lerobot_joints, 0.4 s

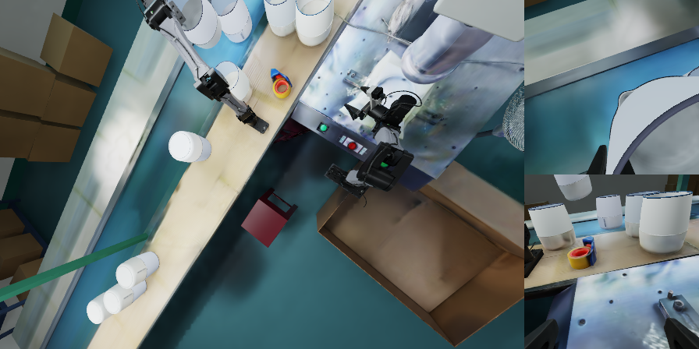R joints 7 96 39 25 -72 -25, 315 -104 130, 14 98 -15, 98 -16 -11, 92. L joints 66 95 122 -72 -5 0, 151 691 356, 19 67 -71, 93 -35 -8, 9. Camera -38 -136 982, -19 21 -96, 54 -79 -28
{"right_j1.pos": 7.5, "right_j2.pos": 95.8, "right_j3.pos": 39.1, "right_j4.pos": 25.3, "right_j5.pos": -72.3, "right_j6.pos": -24.9, "right_grip.pos": 100, "left_j1.pos": 66.4, "left_j2.pos": 95.1, "left_j3.pos": 121.5, "left_j4.pos": -71.6, "left_j5.pos": -4.6, "left_j6.pos": 0.2, "left_grip.pos": 10}

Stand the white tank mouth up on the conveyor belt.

{"right_j1.pos": 7.5, "right_j2.pos": 95.8, "right_j3.pos": 39.1, "right_j4.pos": 25.3, "right_j5.pos": -72.3, "right_j6.pos": -24.9, "right_grip.pos": 100, "left_j1.pos": 74.0, "left_j2.pos": 97.4, "left_j3.pos": 116.8, "left_j4.pos": -66.7, "left_j5.pos": -4.3, "left_j6.pos": -0.1, "left_grip.pos": 0}
